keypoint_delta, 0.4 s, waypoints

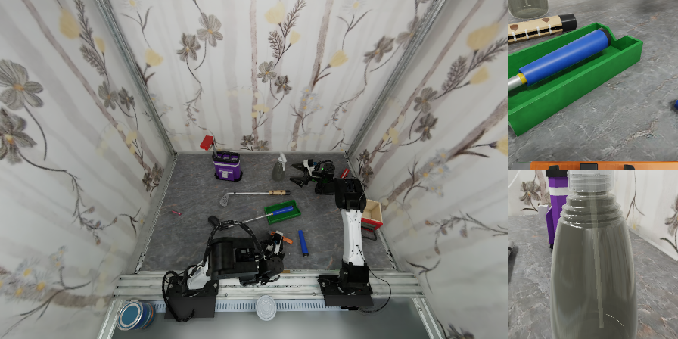R 227 824 650, -97 0 23, 23 0 97, 96. L 118 862 296, 44 28 86, 89 2 -46, 34. Camera 897, 1 78 63, 100 -1 0

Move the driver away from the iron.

R500500500499500496501500504 L456421607436544521417564480
